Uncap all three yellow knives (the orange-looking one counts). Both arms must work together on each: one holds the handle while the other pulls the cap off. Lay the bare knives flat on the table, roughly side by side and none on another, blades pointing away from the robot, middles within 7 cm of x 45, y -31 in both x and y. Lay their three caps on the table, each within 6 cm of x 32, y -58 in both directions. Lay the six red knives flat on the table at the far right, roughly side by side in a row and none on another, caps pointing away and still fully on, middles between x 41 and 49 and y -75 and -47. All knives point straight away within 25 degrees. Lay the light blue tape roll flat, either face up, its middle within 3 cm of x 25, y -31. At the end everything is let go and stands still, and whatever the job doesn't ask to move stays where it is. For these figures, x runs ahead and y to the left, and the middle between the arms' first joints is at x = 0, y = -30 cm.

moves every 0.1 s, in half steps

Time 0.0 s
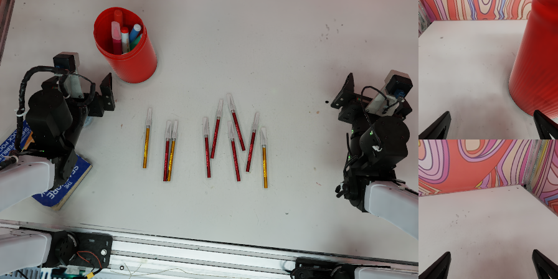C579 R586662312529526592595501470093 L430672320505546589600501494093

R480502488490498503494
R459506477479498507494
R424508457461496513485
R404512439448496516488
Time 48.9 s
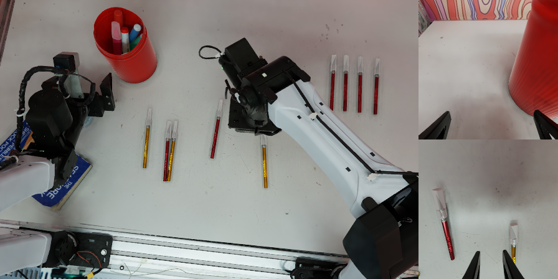C579 R518671289500600500600500491025 L430672320505546589600501494093

R374524477507518505500
R404536486505518505500
R422534491505516505500
R450514500507512505500
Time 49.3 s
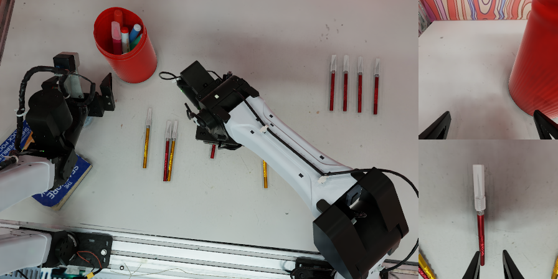C579 R505678285500600500599500486025 L430672320505546589600501494093

R467498508507510505500
R479490511507506505500
R481488510507504505500
R485490508505504505500
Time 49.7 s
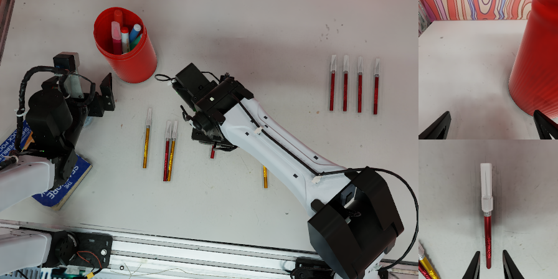C579 R503679285499600501599501484025 L430672320505546589600501494093

R485490506504504503500
R487490506504502503500
R487490506504502503500
R487490506504502503500
R487490506
R487490506
R486490504
R487490506
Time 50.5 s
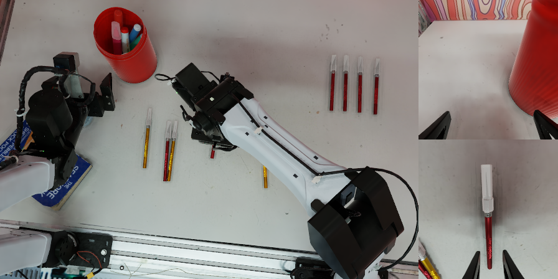C579 R503679285499600501599501483025 L430672320505546589600501494093

R486490504
R486490504
R486490504
R488490503
R488490503
R488492503
R490492503
R490492503
R492492503
R492492503
R492492501
R492492501
R492498501502500500507
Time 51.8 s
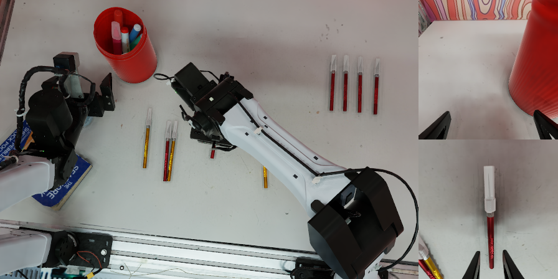C579 R502678285498600502598502483026 L430672320505546589600501494093

R494504501500500500507
R494508499
R496514499498500498500
R498518496
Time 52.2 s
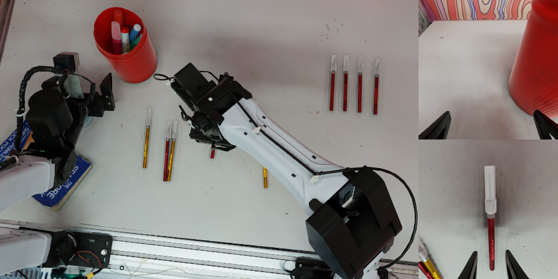C579 R502679285499600501599501483031 L430672320505546589600501494093

R498518496498500496500
R498518496498500496500
R499520494496500497500
R499518494
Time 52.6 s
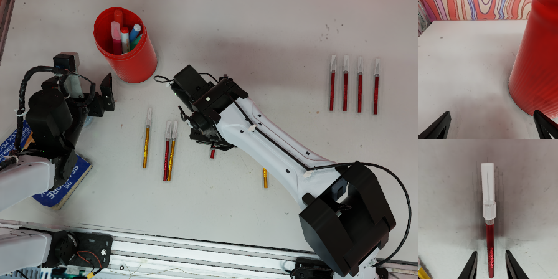C579 R502682285500600500599500483031 L430672320505546589600501494093

R499516494496500497500
R499516494
R501518494495500495500
R501518494495500495500
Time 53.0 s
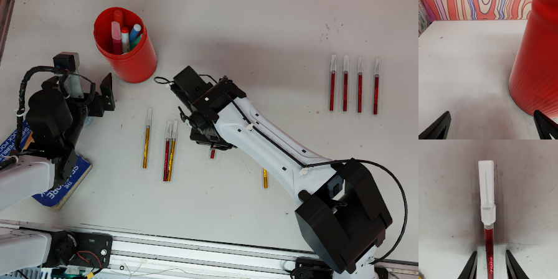C579 R503684285501600498599498483031 L430672320505546589600501494093

R500500500500500500500
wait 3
R500498500
hold
R500496500500500500469
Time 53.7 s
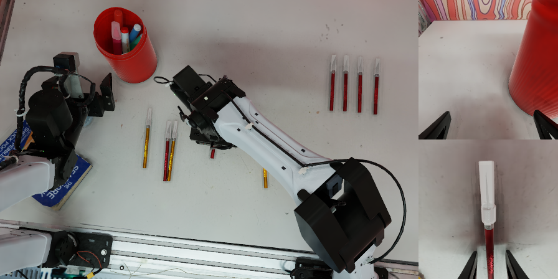C579 R503684285501600498598498483022 L430672320505546589600501494093

R500498500500500500469
R500498498500500500488
R500496500500500500494
R502498498500500500494
R502496498500500500494
R504476498
R506454499
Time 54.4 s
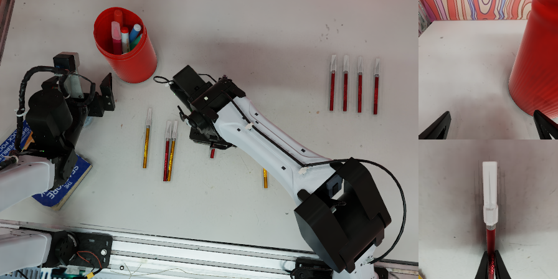C579 R502683285501600498599498483007 L430672320505546589600501494093

R532428512
R558404527500498500494
R602410546
R636420560502494502494
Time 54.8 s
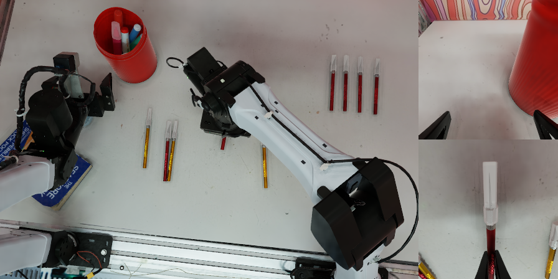C579 R511676291502600498598498481007 L430672320505546589600501494093

R651442564502492502494
R651462562502488500494
R646476557500484500494
R644480555500482500494
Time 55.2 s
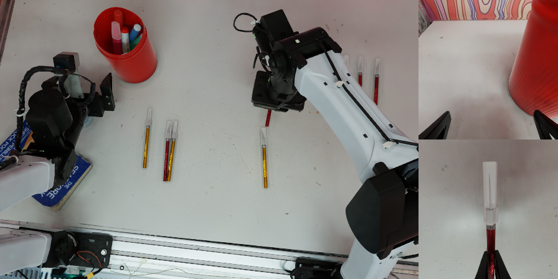C579 R536672303501600498598499480007 L430672320505546589600501494093

R642482559502482500494
R639486566502482500494
R618518556500482498494
R598546542496482499494
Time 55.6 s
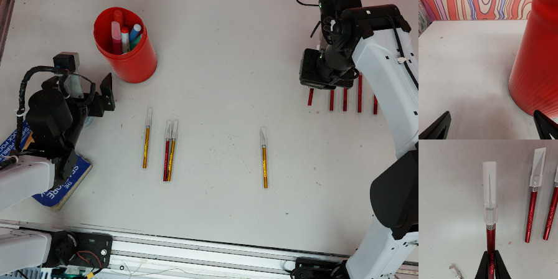C579 R559671314500600501598500482007 L430672320505546589600501494093

R561562519494482499494
R532564516498484500494
R510548513502488500494
R503540506502492500494
